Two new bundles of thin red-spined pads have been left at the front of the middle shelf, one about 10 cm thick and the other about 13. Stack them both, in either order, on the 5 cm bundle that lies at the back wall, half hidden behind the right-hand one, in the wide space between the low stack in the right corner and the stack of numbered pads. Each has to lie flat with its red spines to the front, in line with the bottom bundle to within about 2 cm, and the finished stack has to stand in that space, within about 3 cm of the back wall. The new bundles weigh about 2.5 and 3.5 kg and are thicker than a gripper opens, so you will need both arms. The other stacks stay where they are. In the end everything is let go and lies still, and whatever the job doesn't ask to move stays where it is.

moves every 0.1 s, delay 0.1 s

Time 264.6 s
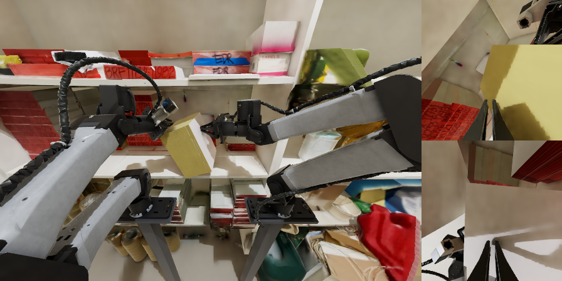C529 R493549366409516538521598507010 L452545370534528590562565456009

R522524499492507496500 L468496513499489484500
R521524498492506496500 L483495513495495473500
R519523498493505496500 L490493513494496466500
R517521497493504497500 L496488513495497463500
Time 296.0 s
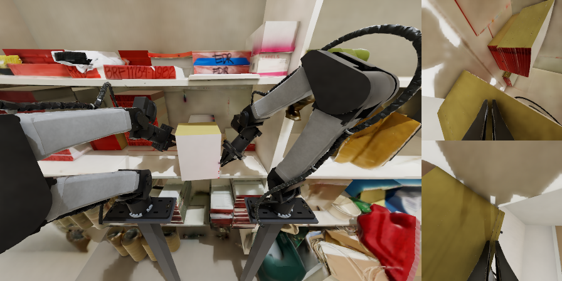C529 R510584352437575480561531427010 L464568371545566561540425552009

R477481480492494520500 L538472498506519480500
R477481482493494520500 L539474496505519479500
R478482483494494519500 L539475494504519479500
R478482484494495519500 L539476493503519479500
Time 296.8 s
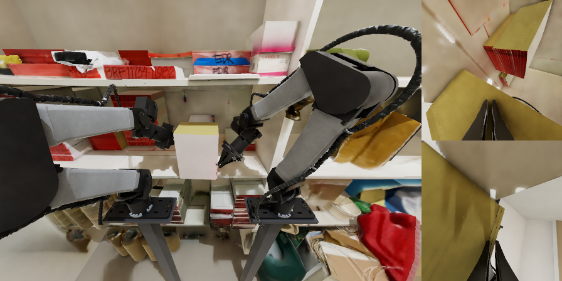C529 R508582349433570475560532427010 L465568375548563561536422552009

R478483491498494518500 L541481485499521478500
R478483492499494518500 L542482483498521478500
R479484494500495518500 L541483481497521478500
R479484495501495517500 L541484480496521478500
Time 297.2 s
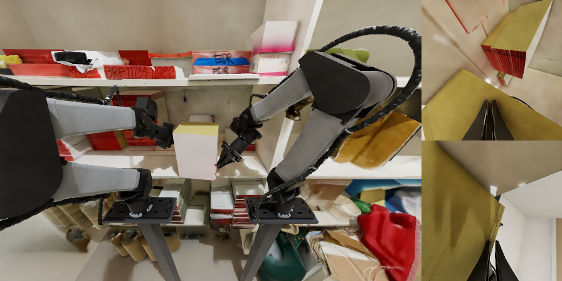C529 R507582348431568473560532427010 L466568376551561561533421552009

R484489498501497513500 L535488481496518482500
R489494500502498509500 L529491482496515485500
R496501502502500504500 L521496484495510489500
R502507504503501499500 L513501487494505492500
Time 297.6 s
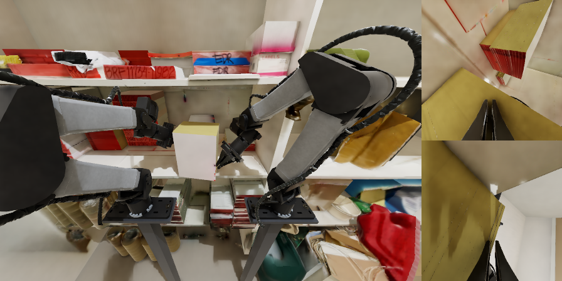C529 R506582347431567473560533427010 L466568377552561560532421552009

R516511504503505492500 L499503490494498496500
R530514504503508485500 L484506492493491499500
R533512501509507480500 L484507492493491500500
R532508497514505478500 L486505493495492501500
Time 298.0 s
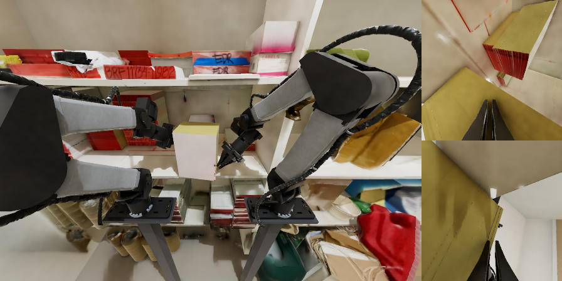C529 R511582349436574480560532427010 L464569376549563560529423557009

R530504492522503475500 L491503494497494502500
R531503491527503472500 L490502495498493503500
R531504493533503471500 L488502496499493503500
R530504497537503471500 L487502495499492504500
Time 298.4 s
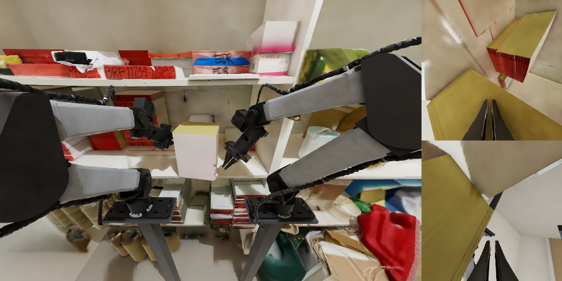C529 R514580343450586496570538440010 L463568375546564562529423557009

R527510502538502472500 L488503494499492504500
R524513508538503473500 L489503493499493505500
R520520515539503473500 L490504493499493504500
R515523519541502473500 L491505492499494504500
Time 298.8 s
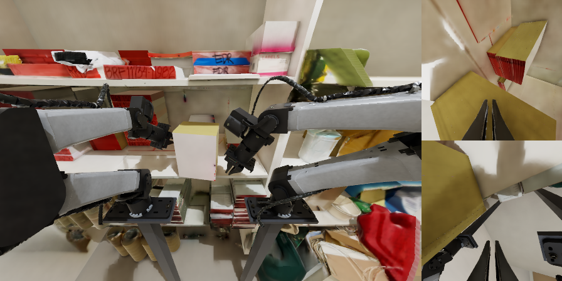C529 R516582336468592521586537466010 L460567374540564566529423557009

R507522522547499477500 L492505492499494504500
R498517524552495482500 L493505492499495504500
R484503522557489496500 L493505492499495504500
R472489520559484507500 L493504492499495504500
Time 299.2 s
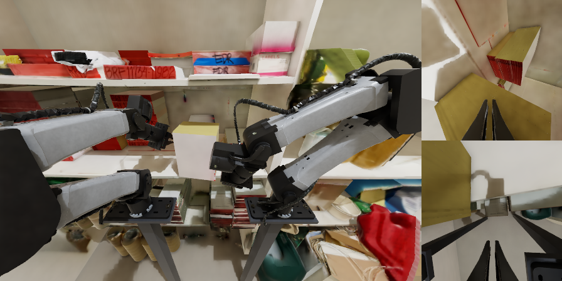C529 R517594334488585552599516496010 L459566372536562569531422554009

R461470518555483519500 L494506491499495504500
R454455516550484526500 L494505491500496504500
R455444515541491530500 L494505491500496504500
R460440512536496530500 L493504492500495503500
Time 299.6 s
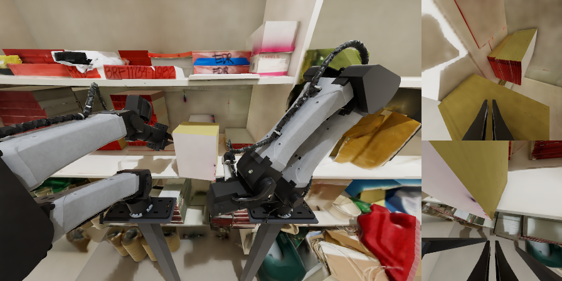C529 R504588334460550577591527531010 L458565370532562572533422553009

R466438511528503529500 L494504492500496504500
R473439510523506528500 L493504492500496503500
R478440511517509528500 L494504492500496503500
R482440512512511529500 L493504492500496503500
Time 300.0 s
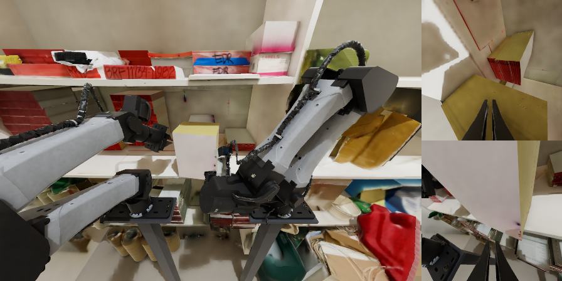C529 R493576334449528581583540538010 L457565369530561574534421551009

R487441514508513530500 L494504492500496504500
R491442516504514530500 L494504492500496504500
R495445516502513528500 L494504493501496503500
R497448517501512526500 L493504494501495503500
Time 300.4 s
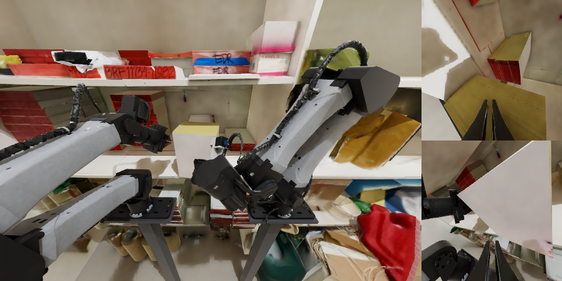C529 R486560336448511584572559537010 L456564367527559576536421549009

R500455516500511523500 L493505495500495502500
R502461515500510520500 L494505495499496502500
R505472512500509515500 L494505496499496501500
R507481511499508511500 L495505497499497501500
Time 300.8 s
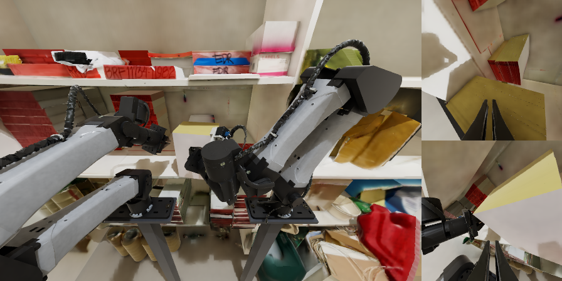C529 R484552337449504586564568535010 L456564366525559577536421549009

R509487510499508508500 L496504498499497501500
R510490510499508506500 L496504499498497500500
R510491510499508506500 L496504499499497500500
R510491510499508505500 L497504499
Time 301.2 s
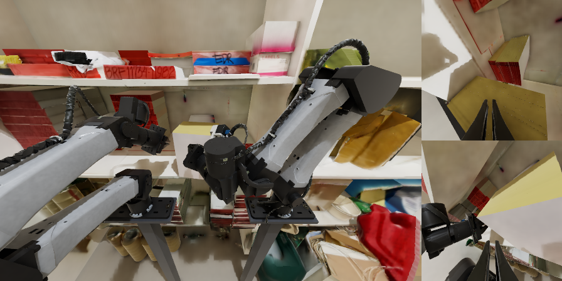C529 R484551338450503587562570534010 L455565366524559577536421550009

R509492508499507505500 L498503499
R506494505499504503500
R504497503500502502500
R502499501
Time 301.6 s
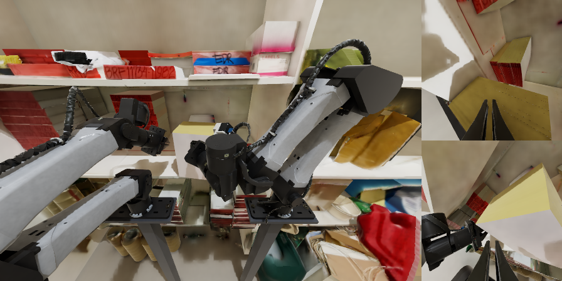C529 R486548340455501589561573530010 L455565365523560577535421550009

hold
R499503499
R499504499
R499504499
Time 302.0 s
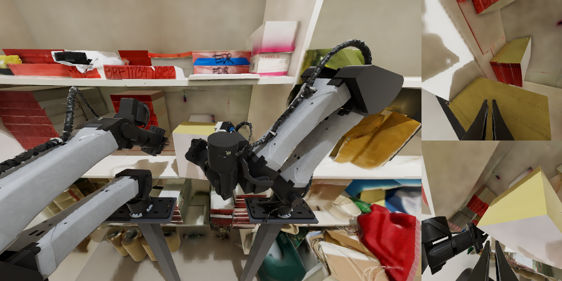C529 R486548340455501589561574530010 L455565365523559577535421550009

R499504499
R499503499
R500503499
R500502500
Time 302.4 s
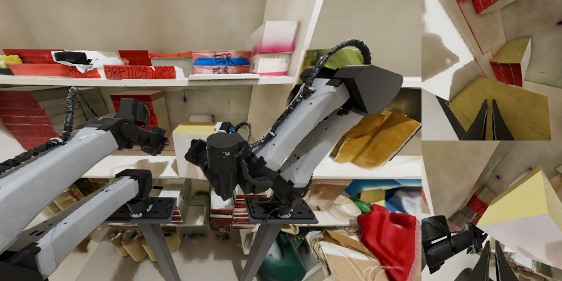C529 R486548340455501589561573530010 L455565365523559577535421550009

R500502500
hold
hold
hold
